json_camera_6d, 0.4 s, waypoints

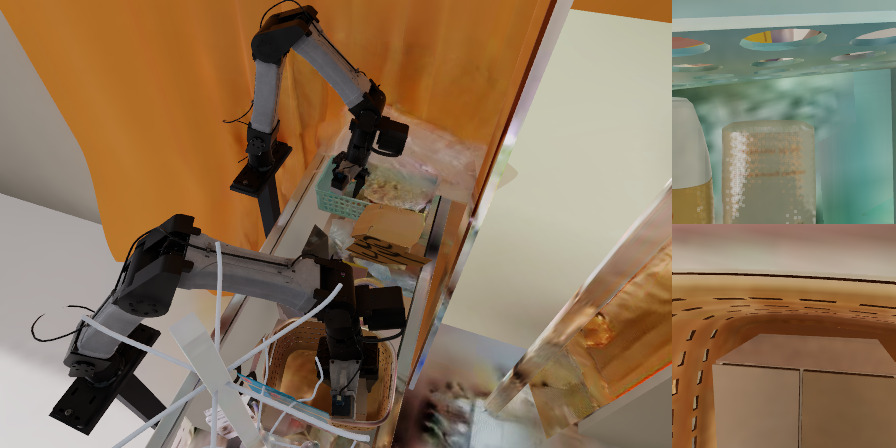R 29 288 764, 13 85 52, -98 5 17, 57. L 29 -83 1110, -22 79 57, -89 -40 22, 42. Camera 820, 0 -64 -77
{"right": {"position": [0.029, 0.288, 0.764], "rotation": [-0.119, 0.529, -0.840, -0.985, 0.047, 0.168], "gripper": 0.057}, "left": {"position": [0.029, -0.083, 1.110], "rotation": [-0.404, 0.456, -0.793, -0.888, -0.405, 0.219], "gripper": 0.042}}

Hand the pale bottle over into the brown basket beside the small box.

{"right": {"position": [0.031, 0.291, 0.777], "rotation": [-0.119, 0.558, -0.822, -0.985, 0.040, 0.170], "gripper": 0.047}, "left": {"position": [0.026, -0.078, 1.111], "rotation": [-0.400, 0.438, -0.805, -0.888, -0.401, 0.224], "gripper": 0.042}}
